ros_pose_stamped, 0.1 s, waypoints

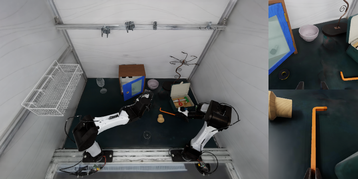R 302 -314 22, 30 78 -55, 95 -31 9, 6. L 334 -35 215, 84 -37 -40, -41 -91 0, 24. Camera -130 65 883, 64 -1 -77, -1 -100 1
right_pose: {position: {x: 0.3016, y: -0.3144, z: 0.0224}, orientation: {x: -0.698, y: -0.534, z: -0.407, w: 0.249}}
right_gripper: {position: 0.0061}
left_pose: {position: {x: 0.3337, y: -0.0354, z: 0.2150}, orientation: {x: 0.818, y: -0.174, z: 0.536, w: 0.114}}
left_gripper: {position: 0.0239}

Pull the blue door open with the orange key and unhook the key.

right_pose: {position: {x: 0.2881, y: -0.3054, z: 0.0124}, orientation: {x: -0.710, y: -0.510, z: -0.392, w: 0.287}}
right_gripper: {position: 0.0000}
left_pose: {position: {x: 0.3262, y: -0.0393, z: 0.2112}, orientation: {x: 0.823, y: -0.179, z: 0.526, w: 0.115}}
left_gripper: {position: 0.0244}
